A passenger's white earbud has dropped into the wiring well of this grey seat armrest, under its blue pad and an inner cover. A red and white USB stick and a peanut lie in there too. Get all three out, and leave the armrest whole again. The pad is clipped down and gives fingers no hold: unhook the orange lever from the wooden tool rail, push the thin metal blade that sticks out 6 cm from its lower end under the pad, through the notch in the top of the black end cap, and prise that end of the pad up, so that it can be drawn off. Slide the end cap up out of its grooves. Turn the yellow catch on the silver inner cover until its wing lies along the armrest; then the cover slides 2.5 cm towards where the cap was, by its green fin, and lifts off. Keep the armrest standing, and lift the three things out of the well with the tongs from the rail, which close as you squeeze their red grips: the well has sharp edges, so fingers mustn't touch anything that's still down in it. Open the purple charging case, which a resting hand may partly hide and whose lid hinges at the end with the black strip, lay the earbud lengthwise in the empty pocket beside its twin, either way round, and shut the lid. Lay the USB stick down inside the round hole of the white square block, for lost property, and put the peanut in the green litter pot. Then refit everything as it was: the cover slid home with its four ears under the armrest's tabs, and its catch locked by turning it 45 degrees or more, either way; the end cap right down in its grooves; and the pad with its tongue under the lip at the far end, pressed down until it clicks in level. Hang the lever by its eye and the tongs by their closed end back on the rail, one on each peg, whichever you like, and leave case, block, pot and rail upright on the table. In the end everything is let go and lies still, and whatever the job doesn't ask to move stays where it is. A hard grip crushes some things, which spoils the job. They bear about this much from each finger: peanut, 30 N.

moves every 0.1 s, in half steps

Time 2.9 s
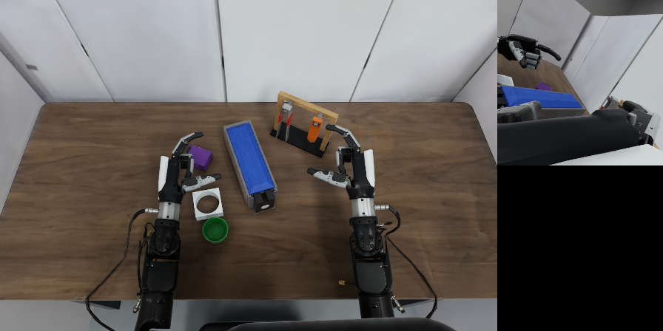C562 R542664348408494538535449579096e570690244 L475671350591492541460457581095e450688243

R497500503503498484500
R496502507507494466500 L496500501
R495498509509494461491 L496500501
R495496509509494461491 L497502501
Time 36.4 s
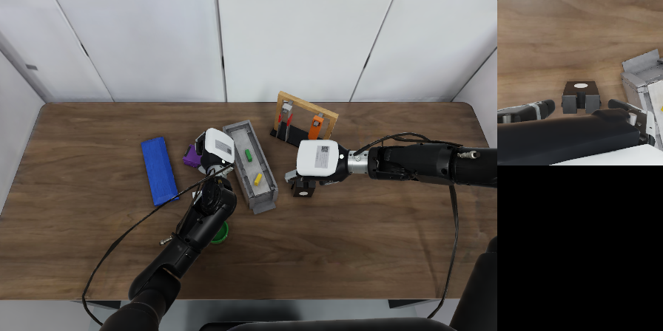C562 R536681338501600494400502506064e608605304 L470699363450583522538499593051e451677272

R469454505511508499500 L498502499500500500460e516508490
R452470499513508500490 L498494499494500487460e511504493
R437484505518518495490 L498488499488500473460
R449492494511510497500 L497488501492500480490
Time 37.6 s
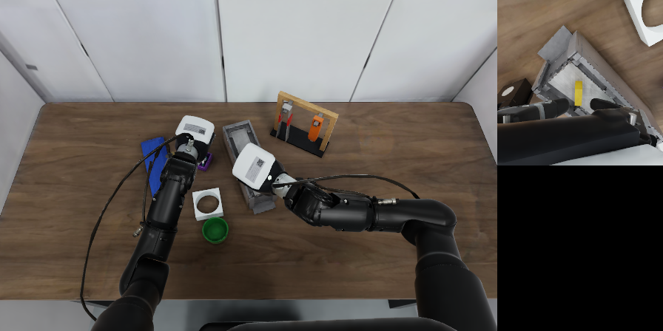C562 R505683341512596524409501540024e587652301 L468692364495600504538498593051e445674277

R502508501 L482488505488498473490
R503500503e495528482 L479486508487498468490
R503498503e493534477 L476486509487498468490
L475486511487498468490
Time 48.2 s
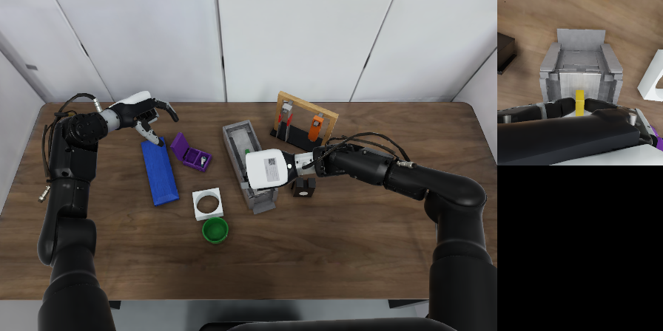C562 R506688342490596525407500464008e593636307 L447675371563574477535500594070e416647289

hold
hold
R500498500500500500526 L515498507506504513496
R500500500500500500526 L532496512515510526500
R498500499500500500513 L546498513517518531500
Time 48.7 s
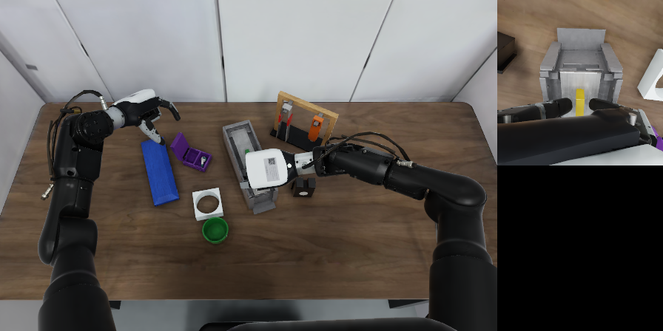C562 R506688342490596525407500464020e593635307 L450675372554582479538499593070e417647289

R501500498500500500505e496470511 L555500512518520529500
R503482499e501450515 L558502508518522529491
R506464500 L561502505520524528491
R515452505513508498506 L565502502521524526491
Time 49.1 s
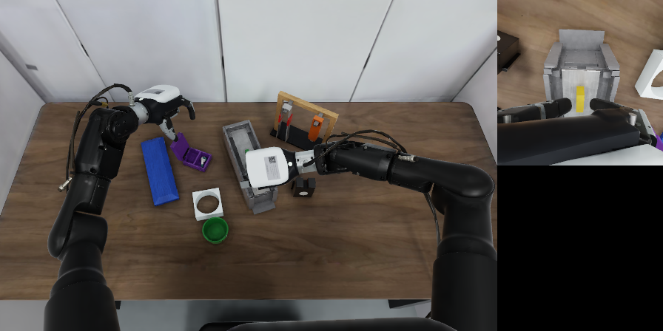C562 R507684342491596526406501465022e594629309 L459676374534593485550496586063e420648292

R528450511521516499506 L565504500519524525495
R540464507525520500507e549462484 L566504496519526525493
R542476505528520499506e546472481 L569502495520528523495
R546484502528520497507 L571502489520528521493
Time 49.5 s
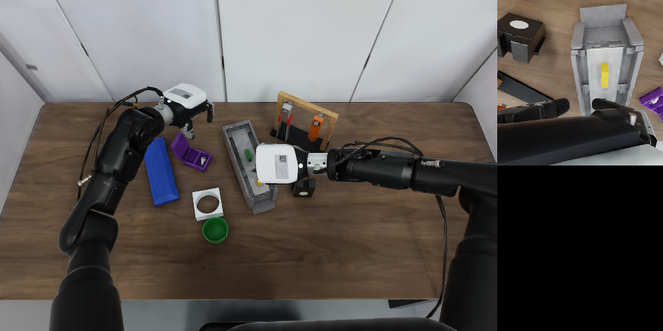C562 R514677345498589545403508479027e602624306 L470677374515599494564494577052e424649293

R544484502525522500506 L569504487520528521494
R544490500525522502507 L569506480519530519492
R545494498523522499506 L571510477517532518495
R543500497523524499508 L571510470518532516493e505498504
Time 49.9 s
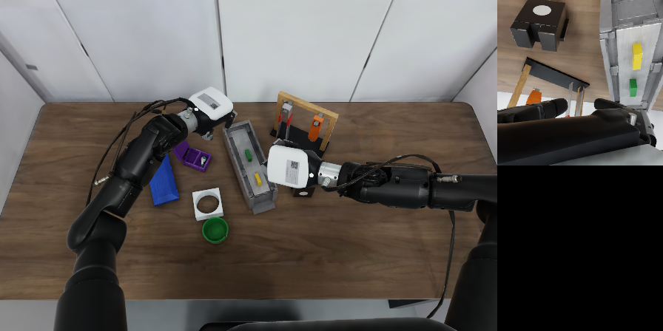C562 R522673348507577563401512497032e608626301 L483678371502600506579494562040e427650294

R543502497523522501507e529552463 L570512466518532516495e503496505
R542508495520522502508e526564458 L565514460519534519493
R542512495520524502506 L562514459518534516495
R523512493510514503500 L543510472510522509500
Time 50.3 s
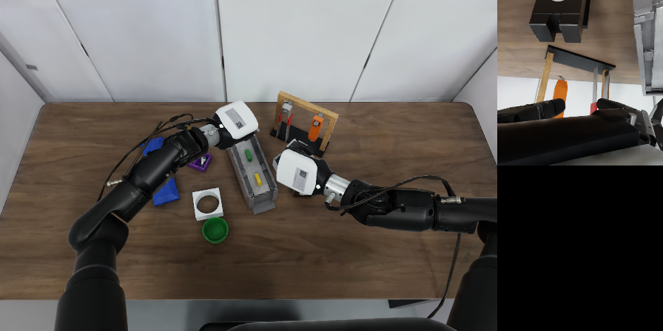C562 R530673349518565574402512513037e612635295 L495680364495598519590496543031e428650294

R523512493510512503506e509552465 L539520471508520507494
R533506502519518500506e510566457 L541530465510522508494e497496501
R527516496508516502505 L529528469504516506500e492490504
R526524492508514502507 L509516486500508506500
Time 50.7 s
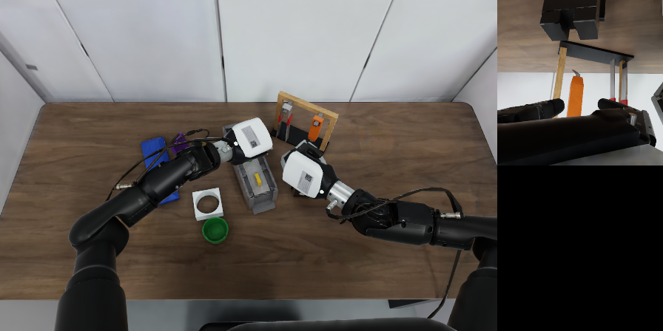C562 R536672351527556579404511525041e614644289 L502685357493597524595499532025e428650294

R532514500519518500507 L497498503
R526518498510514501505e499558458 L498494506
R522522497510512501506e495564450
R525518500514514502506 Le492486506
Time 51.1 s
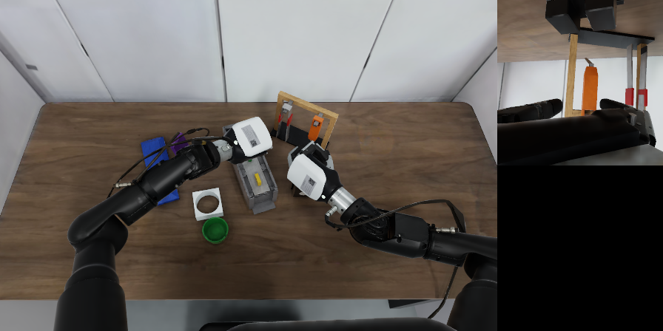C562 R541672352535544583407507536045e613653282 L501685358493597524595499532025e428649294

R524522497511514504505 Le492484506
R520522496508510502506e490548459 L495500503
R513516498508508502506e488548458
R514518496506508502505
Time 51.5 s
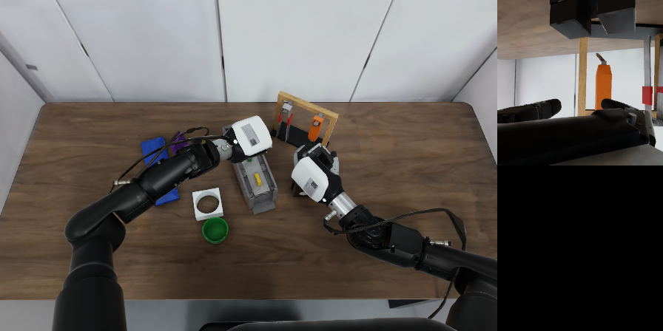C562 R545674353542537583410504543048e611661276 L501684358493597524595499532025e427648295

R510520495504506501500
R509516497506506502500
R509512499508506502500e482538465
R505510497e487532468 Le494488504
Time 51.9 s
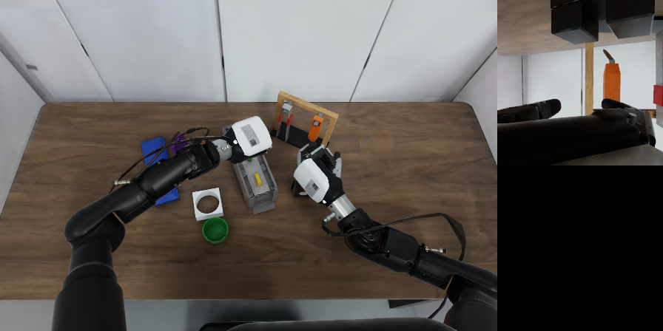C562 R547675354546532583412501548049e610665272 L501684358493597524595499532025e427647295

R500514494 Le494488504
R496508492
R496504494
R493504496
R493504496
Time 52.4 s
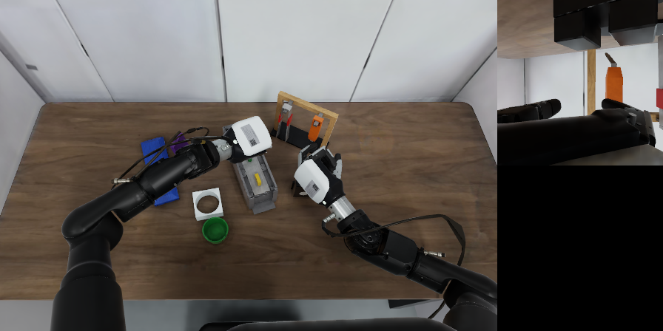C562 R548676353546532583412501548049e609667270 L501684358493597524595499532025e426646296

R495504496
R497502497
R497502497
hold
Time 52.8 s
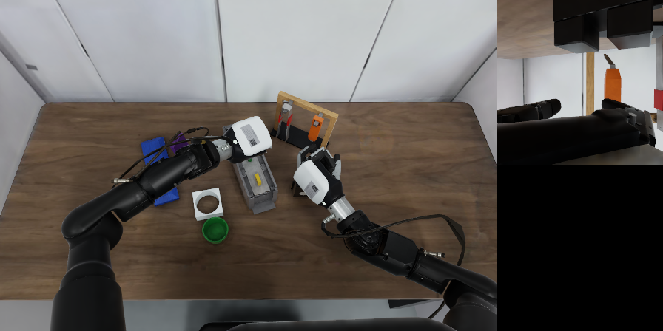C562 R547676353546533583412501548049e609667270 L501684358493597524595499532025e426646296

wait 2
L499516502501500498494
L498532506500500500494
L497530503
Re491516482 L499522497
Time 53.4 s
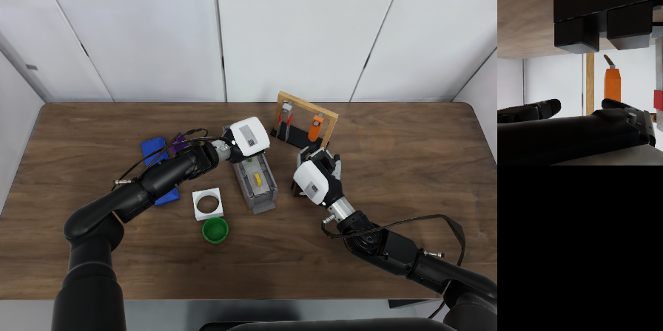C562 R547676353545533583412501548049e609667270 L500688360493597524594498533019e427647295

Re490520480 L501512496
L503508497
L501508496500502500484
L501506496500502500484
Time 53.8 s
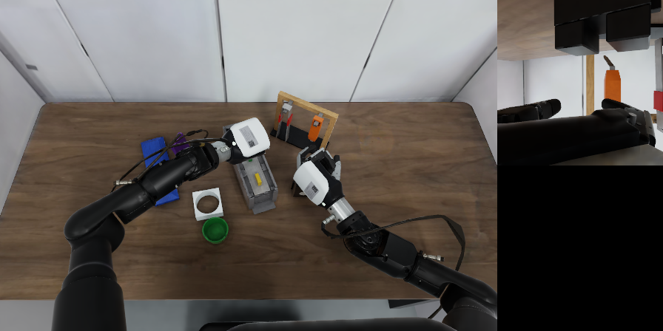C562 R547677353545533583412501548049e608669268 L500688360494597525595498533009e427647295

L501506496
L501506496
L501506496
L502504486
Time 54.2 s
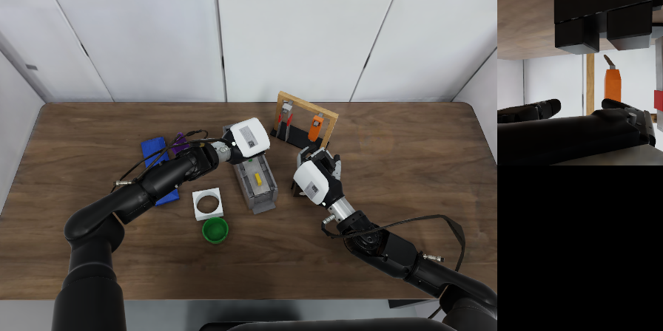C562 R547677353545533583412501548049e608669268 L500688360494597525595498532009e427648295

L503504478499500502496
L505504472
Re492512487 L505506470
Re492514487 L504506476
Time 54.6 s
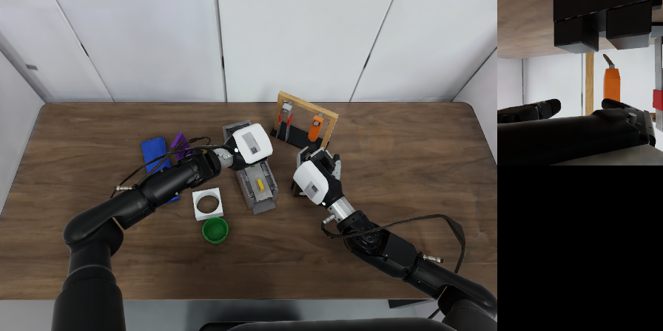C562 R547677353545533583412501547049e607670267 L502688355494597525595498532009e426649294

L501506484
L501490492
L499476496
L498452499
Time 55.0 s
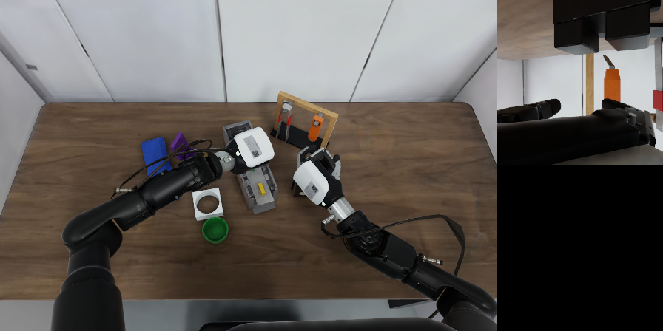C562 R547677353545533583412501548049e606671266 L502687352493597523595500531009e425649293

L497434503
R474500515 L473432498503494499496
R446498529e447520527 L451442490505492497496
R441494533e443518534 L445458488503492499496
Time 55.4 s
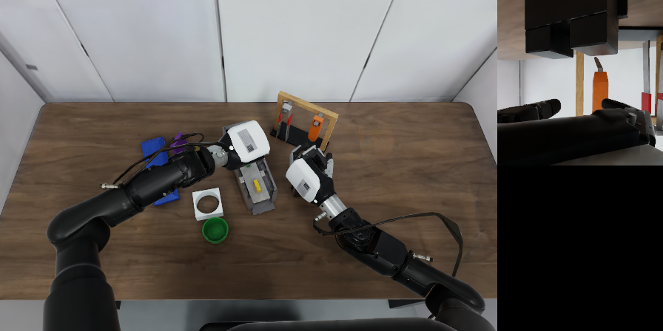C562 R541677355545534583412502547049e601673269 L498677350492597524594500533009e420645293

R445492535 L436476483503492499496e443482473
R447492535 L430490477503492499496
R447494535 L423496473501490498496
R461494523 L447498483500492500496
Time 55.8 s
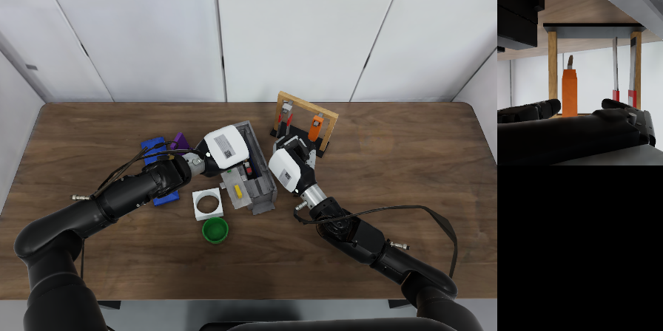C562 R531676361545533583412501547049e591675275 L485677345490597523593500537009e409643287

R462496526 L447496483501492498496
R455498529 L440496476503492497496
R445496535 L426496474503490499496
R459494522e470488534 L445502482500492500496
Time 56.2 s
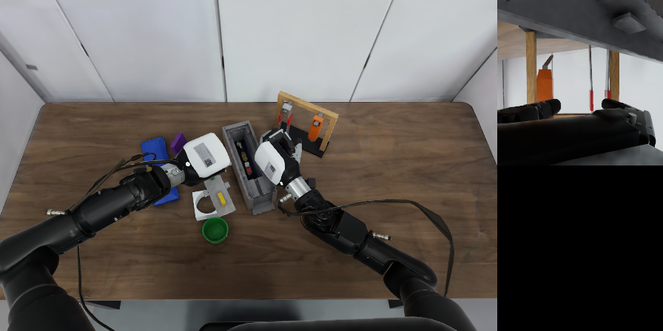C562 R523676365545533583412501547049e584675280 L475678340490597523591500541009e401642279

R477496526e481484532 L446502485501494498496
R486500536 L440500478503494499496
R486500544 L425504473502490501496
R486496529 L445506480500492500496
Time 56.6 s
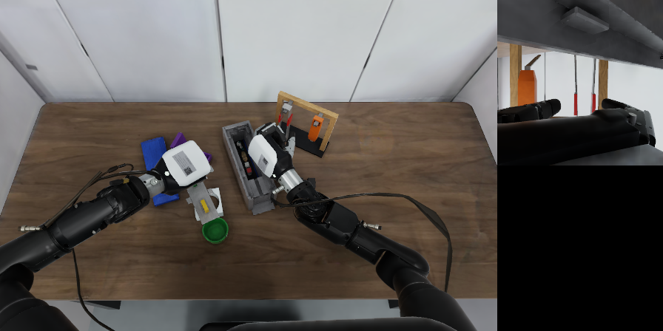C562 R520677371546533583412502547049e580673284 L465679336489597523590500544009e394640270

R493494515 L447508481500494500496
R498496506 L440506476503494499496
R499498504 L426508474502490501496
R499496504 L444510480499492502496
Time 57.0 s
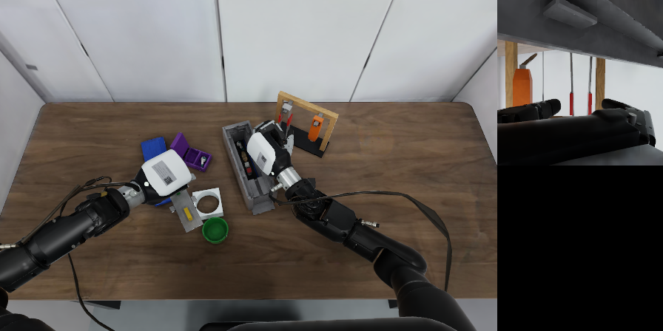C562 R520677372546532583412502548049e579672285 L454681331489597522588499548009e388637261

R499496504 L445512480499494502496
R499496502 L440512478503492499496
L426516476502490501496e474484439
L443516481499492502496
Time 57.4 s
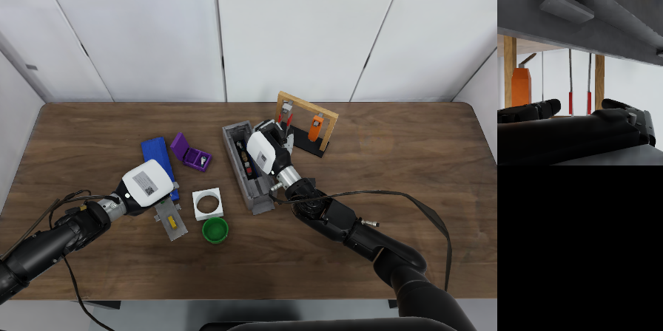C562 R520677372545533583412502548049e579672285 L444685327488597522586499551009e383634252

L444518480499492502496
L440518478502494501496
L432520476502492501496
L445518482499492502496
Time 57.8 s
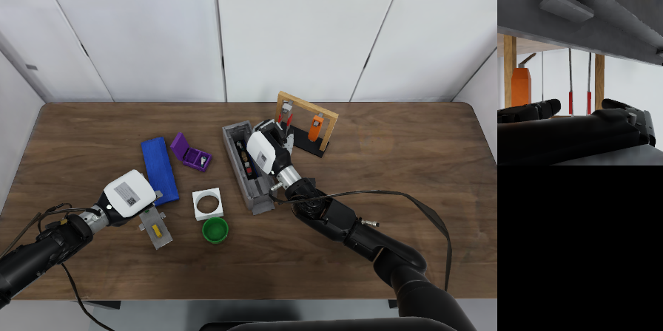C562 R519677372545533583412502548049e579672286 L434689323488597521584499554009e381632245

L468528490
L486532498
L494534498
L497530497
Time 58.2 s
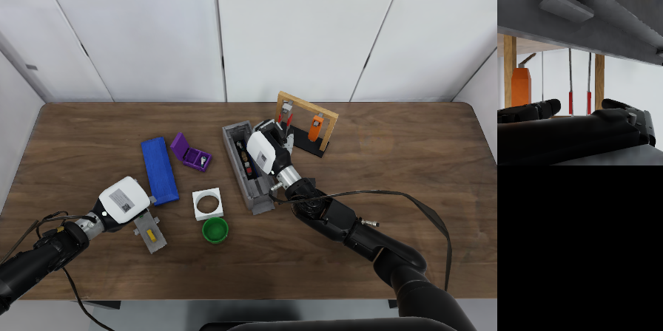C562 R519677372545533583412502548049e579672286 L431694322487597522584499555009e381634243

L498522499
L499512502
L501510503
L501508504
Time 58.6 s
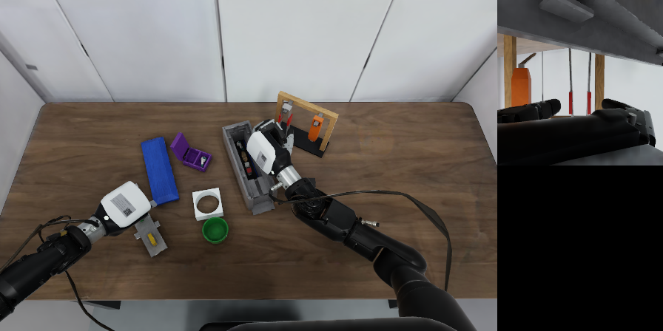C562 R519677372545533583412502548049e579672286 L430698321487597521583500555009e382636242

L501510504
L501510504
L501508503
L501506503
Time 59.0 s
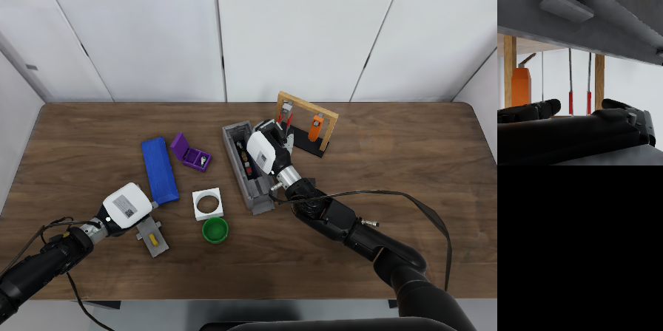C562 R519677372545533583412502548049e579672286 L431700321487597522584499555009e382637242

L501502504
hold
hold
hold
hold
